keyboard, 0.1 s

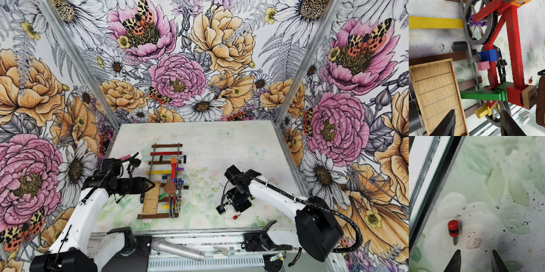R 136 822 239, -16 98 -14, -52 4 85, 32. L -253 728 304, 60 74 30, 80 -57 -18, 47. Camera 885, 0 77 63, 100 0 0

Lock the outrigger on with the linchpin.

R> x1
